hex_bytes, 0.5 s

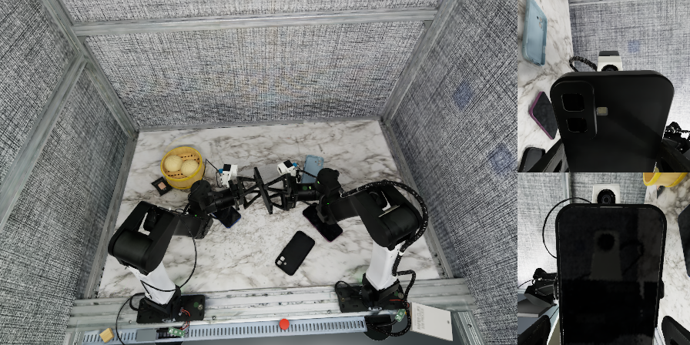R 9 745 410, -100 -1 -4, -1 100 5, 94. L -20 745 432, 94 1 35, 3 -100 -5, 74. Camera 921, -2 83 55, 100 3 0

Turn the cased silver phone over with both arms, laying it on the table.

89C84E5E760183E85D0008027C177E8CA7F080C5C5
